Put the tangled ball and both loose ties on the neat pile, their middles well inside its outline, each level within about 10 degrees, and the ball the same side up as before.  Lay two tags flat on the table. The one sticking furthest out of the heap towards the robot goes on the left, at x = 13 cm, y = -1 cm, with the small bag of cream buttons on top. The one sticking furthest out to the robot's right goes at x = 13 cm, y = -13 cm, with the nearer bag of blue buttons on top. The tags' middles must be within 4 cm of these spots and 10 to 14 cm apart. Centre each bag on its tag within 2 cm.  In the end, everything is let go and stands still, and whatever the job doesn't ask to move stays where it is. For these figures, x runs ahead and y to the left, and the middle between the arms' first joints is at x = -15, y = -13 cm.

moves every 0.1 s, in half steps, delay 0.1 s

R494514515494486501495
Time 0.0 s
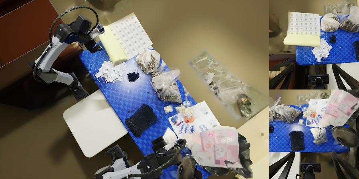C577 R547735229540588528554502416093 L450737376540588525552501415093

R487530532492474501495
R475558560483448503487
R469574583479428502490
R465582598473414500484
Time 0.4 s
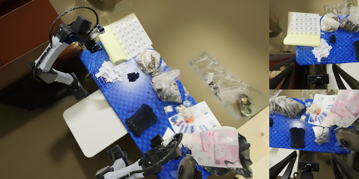C577 R542743236530591529570499429079 L450737376540588525552501415093

R466588604471408499489
R467594606471404499483
R466596604471404499488
R469594603474402499490
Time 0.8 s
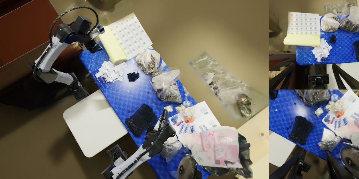C577 R535758253512596524596495472057 L450737376540588525552501415093

R470594606473400500495
R474592606473400500500
R477588609473398500500
R486578615477402491500
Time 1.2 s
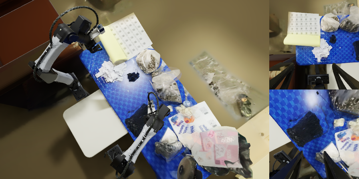C577 R529776270498599511597499523052 L450737376540588525552501415093

R490576615480404483500
R495576611481408475500
R502578612480410469500
R511570603483418469500
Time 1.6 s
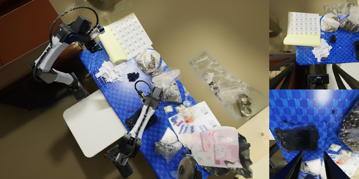C577 R527790290505600502575495565052 L450737376540588525552501415093

R517562595483426469500
R518546571486440475500
R520534555488452479500
R512518528490468486500
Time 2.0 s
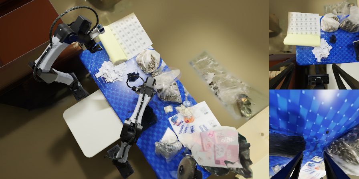C577 R529800304517598500550491586052 L450737376540588525552501415093

R508508510491480491500
R500502500493490495500
R498502499494494498500
R496502499496496499500
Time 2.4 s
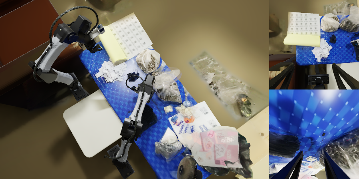C577 R530800306521598500544491589052 L450737376540588525552501415093

R496504499494496501500
R495504497494496501500
R496506495494498501500
R496506492
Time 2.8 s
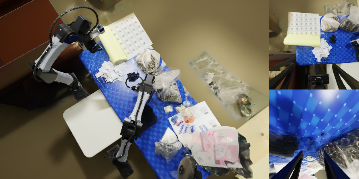C577 R530800307521598499542491590052 L450737376540588525552501415093

R497502493
hold
hold
hold
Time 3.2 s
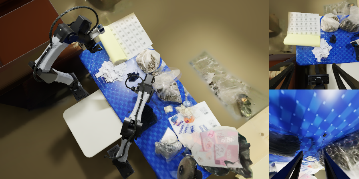C577 R530801306521598498542493591052 L450737376540588525552501415093

hold
R496506512495488489518
R491512523489476478518
R489526526487474476509
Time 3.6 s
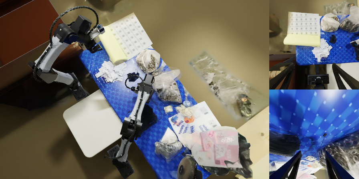C577 R529801307525597497538493592070 L450737376540588525552501415093

R491540523487478481500
R505542513489488488500
R516540509493496493500
R515528506495500497500
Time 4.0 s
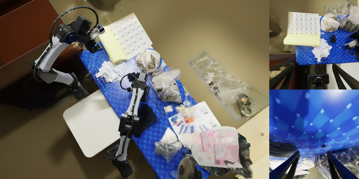C577 R526808309531595492528499596070 L450737376540588525552501415093

R514520505
R512514504498500499500
R510514500
R510512500
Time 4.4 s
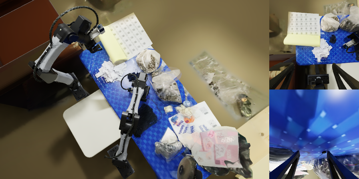C577 R526811310531594490528501596070 L450737376540588525552501415093

R510508500
R510508500
R510508500
R508508499
R508508499
R507508497
R507508497
R505508496
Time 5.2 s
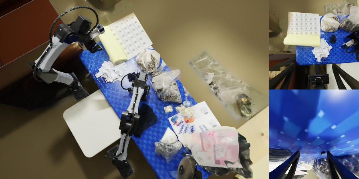C577 R527811310532594491527500596070 L450737376540588525552501415093

R503508495
R503508495
R503508495
R503508495
R503508495
R502508497
R501508496
R501508496
R508502496
R512496494
R513498495
R511502495
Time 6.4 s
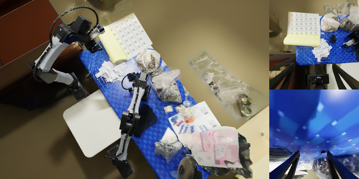C577 R529811310533594491528500596070 L450737376540588525552501415093

R501508498
R496512499
R494512501
R494512501
R494512501499500502494
R494512501499500502494
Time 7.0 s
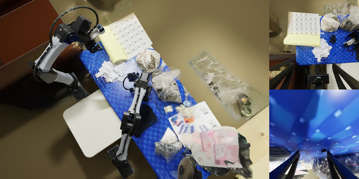C577 R530811310533594491528500596067 L450737376540588525552501415093

R493512500499500502489
R493510500499500502489
R493510500498500503489
R491510499498500503489
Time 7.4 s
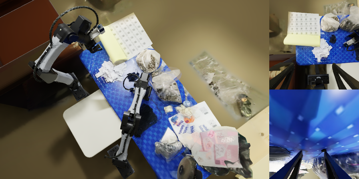C577 R531811310534593490528500596052 L450737376540588525552501415093

R490510500499500504489
R490510500499500504489
R490510500499500504489
R490510500499500504489
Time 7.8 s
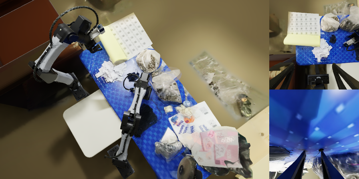C577 R531811310535593490528500596035 L450737376540588525552501415093

R488510499498500506489
R488510499498500506489
R488510499498500506489
R488510499499500504489
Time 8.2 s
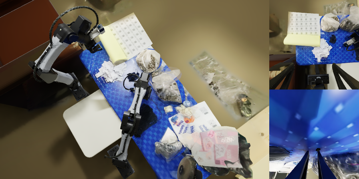C577 R531811310535593490528499596019 L450737376540588525552501415093

R488510499499500504490
R490510498499500504492
R491510496499500504494
R489510495497500505495
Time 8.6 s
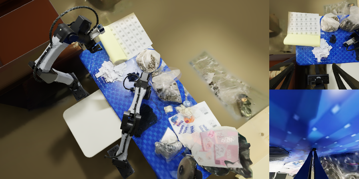C577 R531811311535593492528498596001 L450737376540588525552501415093

R489510492497500505500
R490510490495500507500
R490510490497500505500
R490510490497500505500
R489510492497500505504
R490510490495500507500
R490510490495500507500
R489510492495500507500
R489488492499500504500
R489468492503498502500
R480446486508498503500
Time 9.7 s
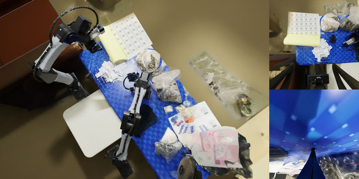C577 R531811311535593492528498596000 L450737376540588525552501415093

R477424481512500501500
R472416478512500501500
R476408486516500499500
R484408501517500493500
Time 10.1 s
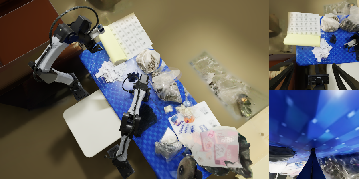C577 R528811305531595490528501596000 L450737376540588525552501415093

R492408514519500491500
R502412521520500489500
R506414519520500489500
R509412519518500488500
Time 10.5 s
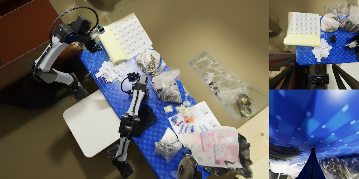C577 R526810305529595491528501596000 L450737376540588525552501415093

R509412519519500487500
R510418517518500488500
R507430515514500490500
R506454509509500491500
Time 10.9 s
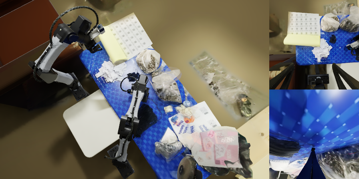C577 R526802307532595497528493596000 L450737376540588525552501415093

R507478505503500495500
R504494501
hold
hold
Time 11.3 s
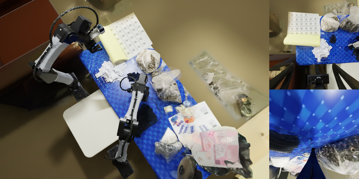C577 R526800307534594498528492596000 L450737376540588525552501415093

hold
hold
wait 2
R491500479500512500500
R481500457500524503500
